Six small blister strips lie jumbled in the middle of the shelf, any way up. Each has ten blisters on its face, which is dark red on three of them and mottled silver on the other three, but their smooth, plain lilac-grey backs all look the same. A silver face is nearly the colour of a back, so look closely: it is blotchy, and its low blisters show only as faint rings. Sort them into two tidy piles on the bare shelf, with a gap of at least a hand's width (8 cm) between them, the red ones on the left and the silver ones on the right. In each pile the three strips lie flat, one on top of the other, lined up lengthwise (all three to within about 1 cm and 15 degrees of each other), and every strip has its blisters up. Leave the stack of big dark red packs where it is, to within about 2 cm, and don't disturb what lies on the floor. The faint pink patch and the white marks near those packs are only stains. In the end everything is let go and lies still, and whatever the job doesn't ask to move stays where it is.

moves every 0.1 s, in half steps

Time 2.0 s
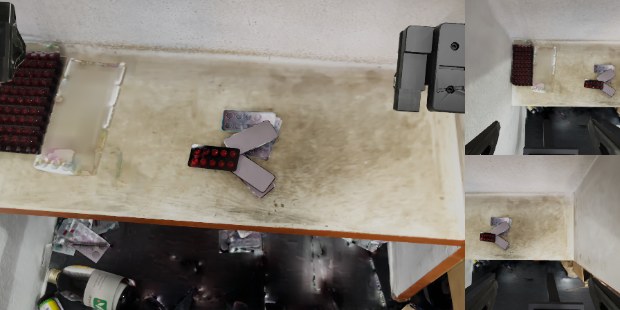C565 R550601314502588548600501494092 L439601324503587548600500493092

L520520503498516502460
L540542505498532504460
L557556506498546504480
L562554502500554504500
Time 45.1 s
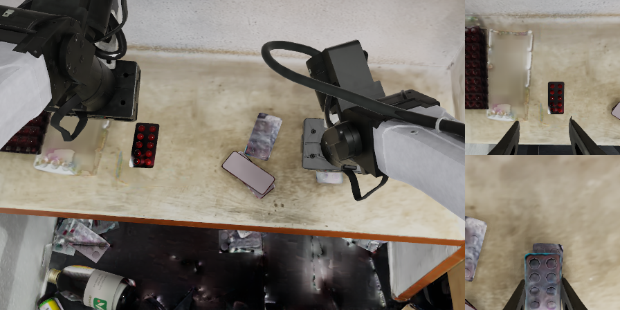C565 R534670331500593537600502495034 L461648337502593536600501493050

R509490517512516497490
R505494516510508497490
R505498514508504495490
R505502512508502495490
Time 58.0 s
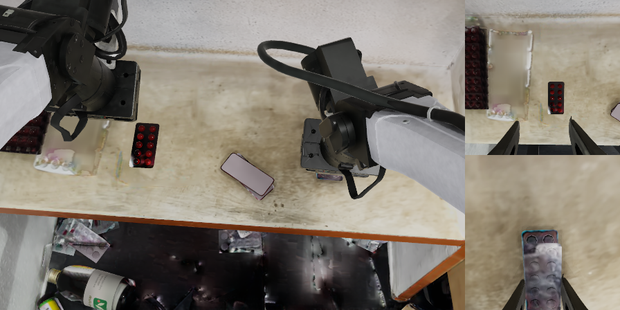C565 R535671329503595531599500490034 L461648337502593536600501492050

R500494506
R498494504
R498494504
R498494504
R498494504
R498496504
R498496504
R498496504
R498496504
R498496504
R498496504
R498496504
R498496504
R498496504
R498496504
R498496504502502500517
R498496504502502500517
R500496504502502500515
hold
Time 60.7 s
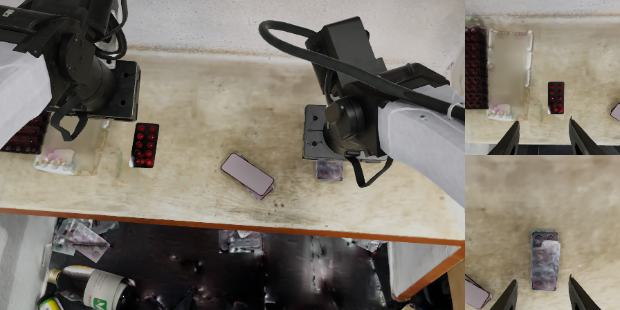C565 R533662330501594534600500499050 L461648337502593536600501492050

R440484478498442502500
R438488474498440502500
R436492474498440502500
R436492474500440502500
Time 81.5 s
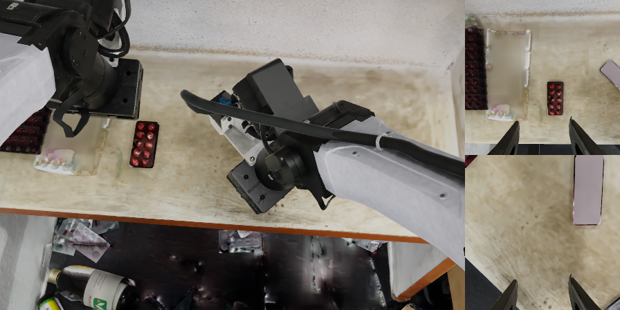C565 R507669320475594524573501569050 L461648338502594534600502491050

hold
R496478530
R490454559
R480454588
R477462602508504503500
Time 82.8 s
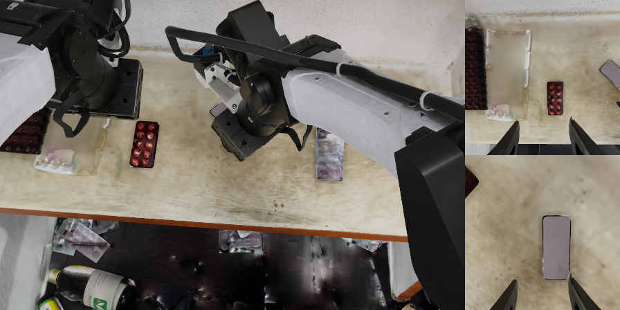C565 R502669338477595523573502569050 L461648338502594534600502491050

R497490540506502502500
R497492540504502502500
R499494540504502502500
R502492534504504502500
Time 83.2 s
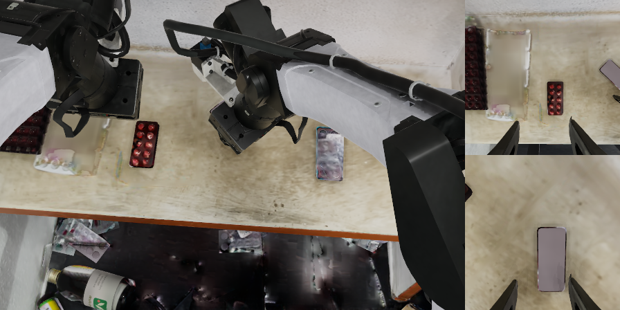C565 R501670341477594523572501569050 L461648338502594534600502491050

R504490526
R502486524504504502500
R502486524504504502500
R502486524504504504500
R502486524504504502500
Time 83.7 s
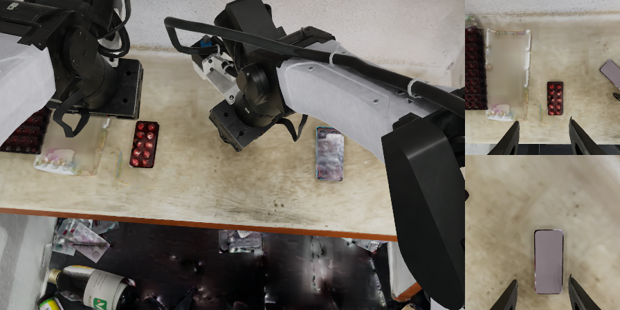C565 R501670342476594524573501569050 L461648338502594534600502491050

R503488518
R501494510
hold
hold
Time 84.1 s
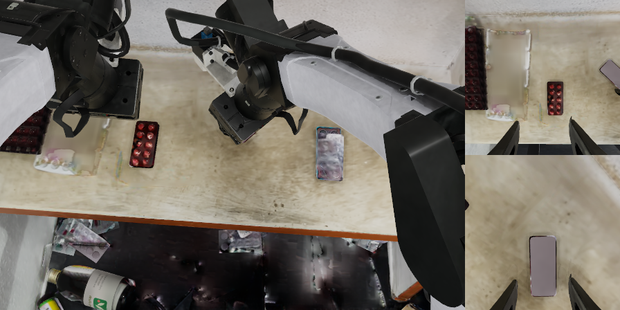C565 R501669344476594525573501568050 L461648338502594534600502491050

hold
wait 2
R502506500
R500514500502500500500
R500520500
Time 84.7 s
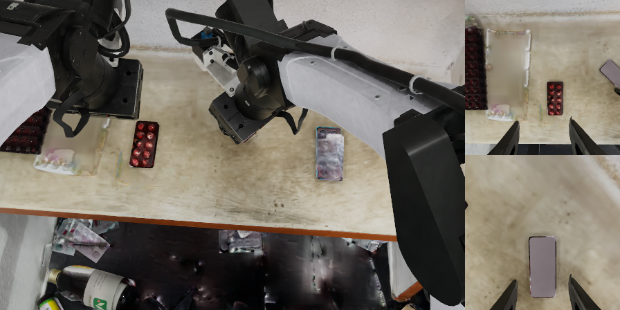C565 R501669345475593526573501568050 L461648338502594534600502491050

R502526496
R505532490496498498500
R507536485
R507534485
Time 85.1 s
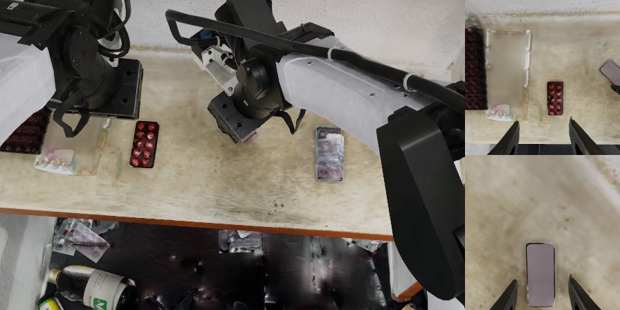C565 R501671346475593526573500568050 L461648338502594534600502491050

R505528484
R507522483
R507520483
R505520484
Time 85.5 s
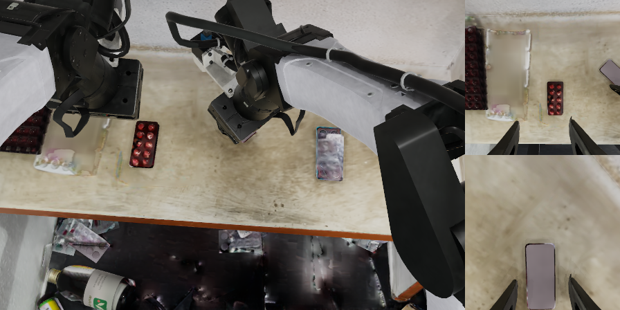C565 R501671346475593526573500568050 L461648338502594534600502491050

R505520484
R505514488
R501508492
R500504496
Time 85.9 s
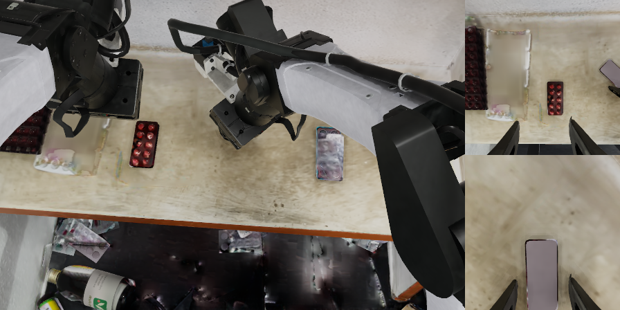C565 R501673345476594525573501568050 L461648338502594534600502491050

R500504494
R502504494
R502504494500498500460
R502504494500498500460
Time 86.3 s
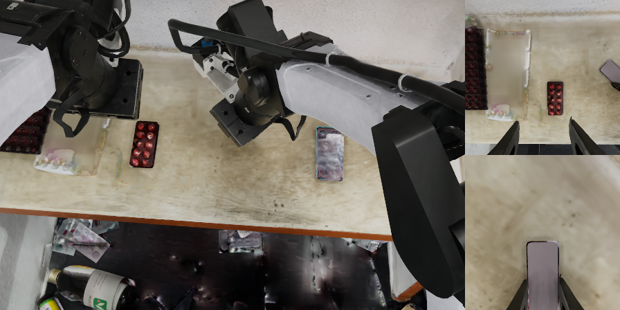C565 R501673345474593526573501569029 L461648338502594534600502491050

R504504494498500498471
R506504494498500498472
R506504494498500498472
R506504496
R504504496
R504504496
R504504496
R504504496
R504504496
R504504496
R504504496
R504504496
R504480496 L510496501497500486510
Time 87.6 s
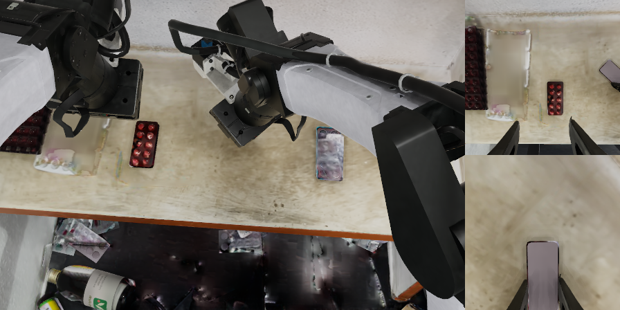C565 R501673345474593526572501569029 L461648338502594534600501491053

R504456496 L518492503494498474510
R502438498495508510490 L528492506494498464505
R495424508494516526490 L534494506491496459500
R491412515495522540490 L542500503489498455500
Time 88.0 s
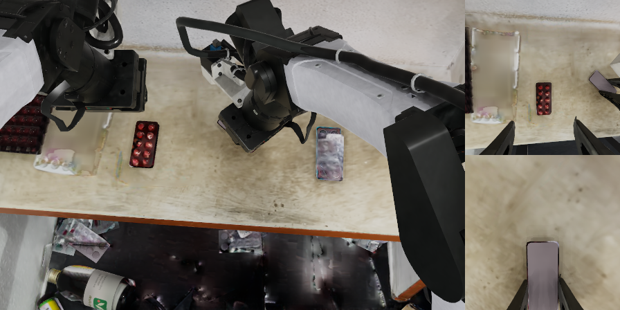C565 R504672340474595517575509566029 L464646338516593533599486493060

R485402517493526549490 L544502505487498455500
R481396509494526553490 L545506507487498453500
R482404499490526553490 L545506509487496453500
R483414491488526553490 L545504507489496453500
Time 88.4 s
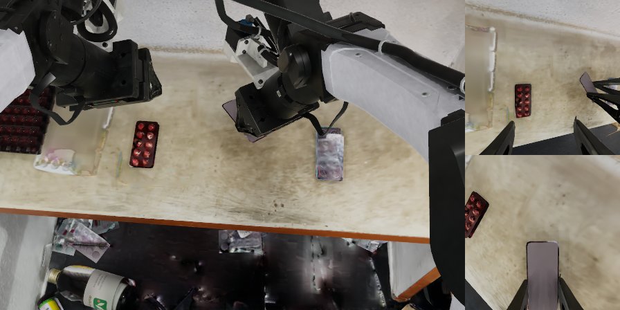C565 R505664340457589515579529554029 L470645340535589530594465496060

R485418491488526553490 L546506505487498453500
R485420493488526553490 L546510499485498451500
R485418493488524553490 L544516495483498451500
R487420493488524553490 L543520489481498451500
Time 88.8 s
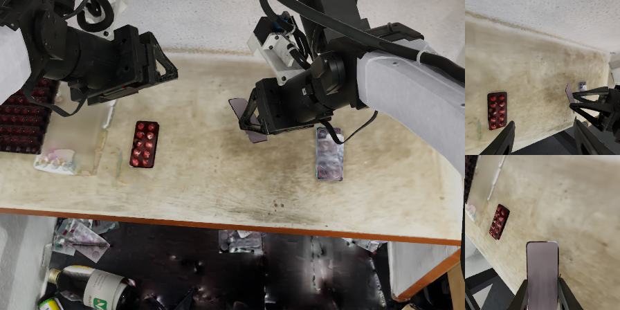C565 R506660337443581514578548541029 L475643343551580531585447497060

R487422491486524553490 L543524485477498451500
R489424491486524553490 L541526483477500451500
R489426491483524551490 L541524483477500451500
R491428491483524551490 L541522481477500451500
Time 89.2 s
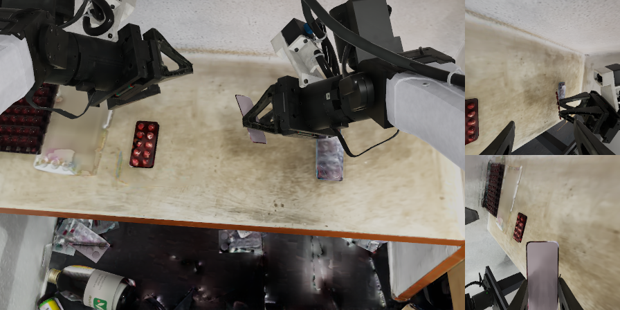C565 R507656335427566518568570523029 L482643344569566530569428500060

R491430491483524551490 L541522479475498452500
R491434491481522551490 L539522477473498452500
R493436490477522552490 L536524475471500452500
R493438490477522550490 L536524475471500452500
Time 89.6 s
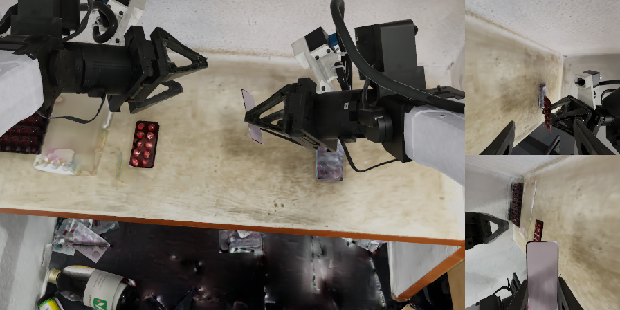C565 R507652334416549524552585510029 L488642345582550530552414501060

R495440488475520550490 L536524473468500450500
R495444490473520550490 L536524469466500450500
R497448490471520550490 L538526463463502452500
R499454490467520548490 L537530459459504453500
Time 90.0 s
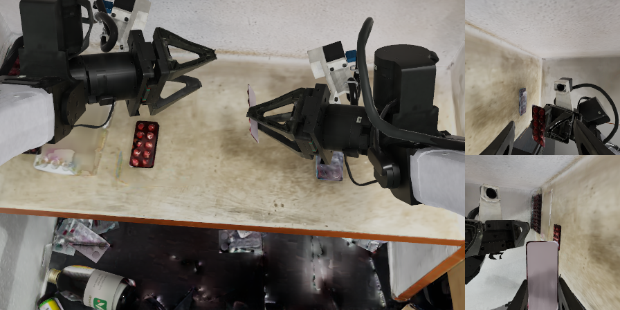C565 R507649332410529532531595500029 L492640346590528532530405499060

R499460492465520549490 L539534457457506455500
R500468498463520547490 L537538455451506455500
R500482500457520547490 L533542454449506457500
R498496502460514533490 L535546459448506472500
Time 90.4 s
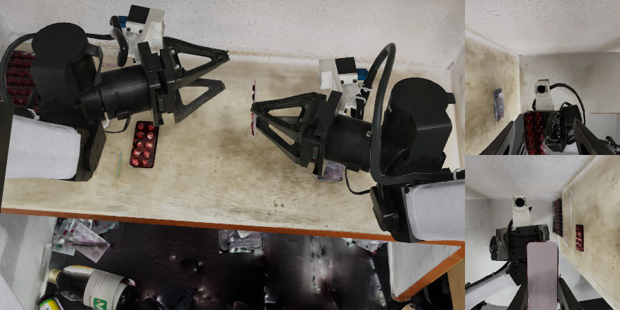C565 R507645330409511539508599490029 L497638343595506530507400500060

R498498506467508520490 L536550467447506486500
R499490512483506511490 L527538478462504495500
R497484514496504506490 L521530487478500498500
R497486514 L519530491484498499500
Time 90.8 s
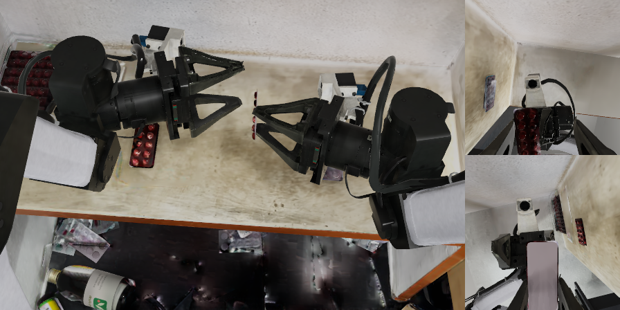C565 R507646330409511540502598478029 L502640340597505525502401514060

R497484514 L521532491486498501500
R497484512 L513532491488498503500
R497486512 L512530493490496503500
R497486510 L514530495490496503500
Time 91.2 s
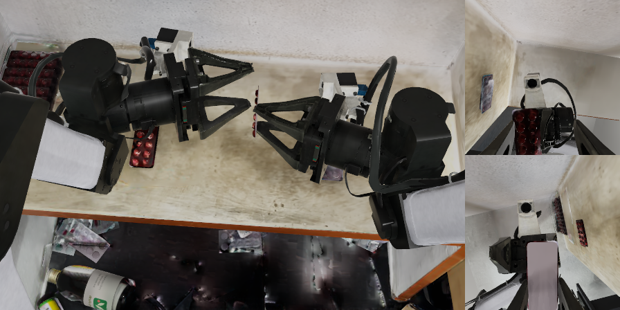C565 R507645331410511541501597477029 L505640340597505526502401515060

R497488508 L518530493490498503500
R496492504 L516530493490498503500
R496494502 L512530493490498503500
R496494500 L509530491492500503500
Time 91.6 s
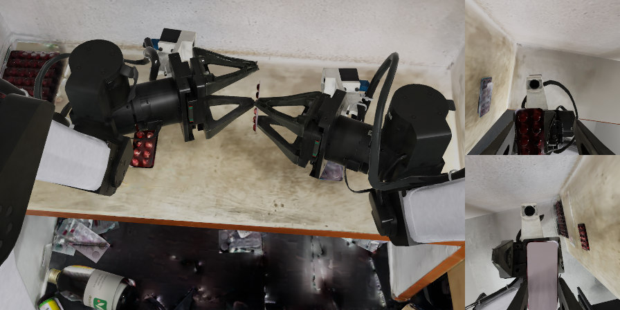C565 R508645332410510543501598478029 L506640341596506528501401515060

R496494498 L509530489492502503500
R496496496 L509530487490504503500
R496498494 L509532485490504503500
R496498494 L509530485490504503500
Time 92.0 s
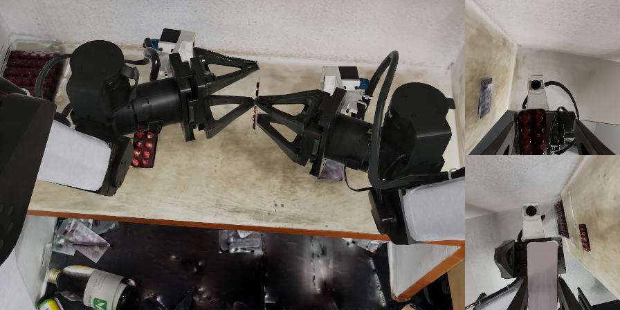C565 R507644332410510543501598479029 L507641341596506528502401516060

R496498494 L509528487492504501500
L498516494
L494510498
R504502502 L494502498
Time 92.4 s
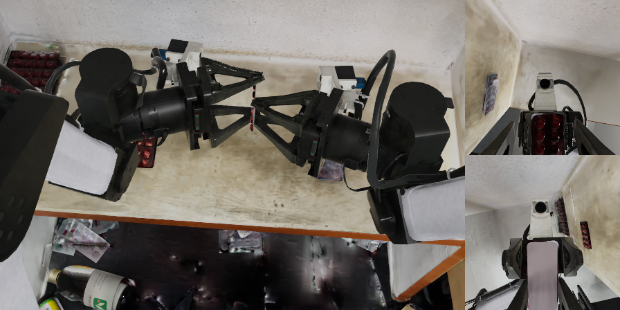C565 R507644332409509541501598479029 L508644339596507526502402519060

R504502500
hold
hold
hold
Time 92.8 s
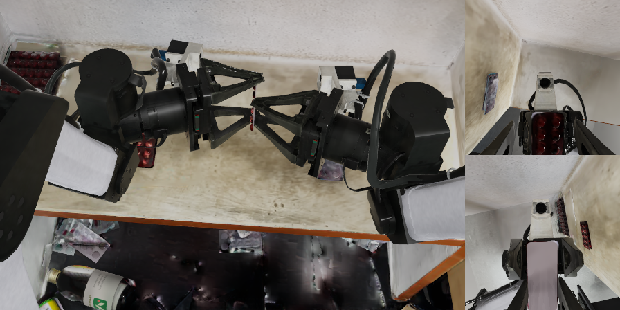C565 R507644332409509541501598479029 L508644339596507526502402519060

hold
hold
L500500500500500500460
L500500502500500500460
L500500502500500500462
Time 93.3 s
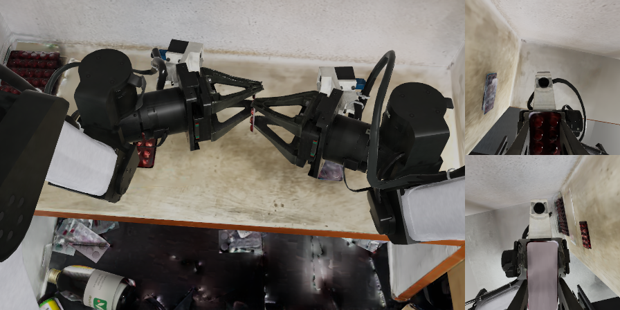C565 R507644332409510541501598479029 L508644339596507526502402519029

L500502502498500502472
L500502502498500502472
L500500502500500500472
hold
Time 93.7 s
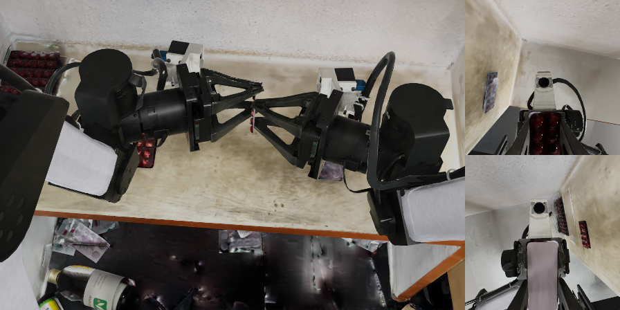C565 R507644332409510541501598478029 L508644339596507526502402519029

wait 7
R500498500500500500522
R500498500500500500522
R500498500500500500519
hold
